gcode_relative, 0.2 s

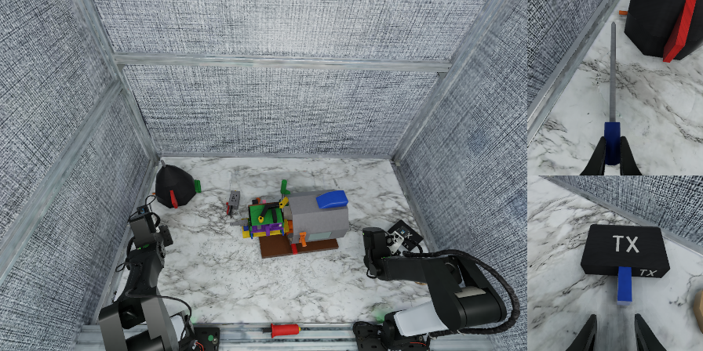R 285 -391 28, 51 -67 -54, -79 -61 1, 35. L 304 440 84, 61 29 -74, 42 -91 -1, 13. Camera -92 98 900, 63 -3 -78, -1 -100 3

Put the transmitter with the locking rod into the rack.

T1 G91 G1 X0.1 Y-0.4 Z0.0 A0.0 B0.1 C-0.2 S35.2
T2 G91 G1 X0.0 Y0.0 Z0.0 A0.0 B0.0 C0.0 S0.0
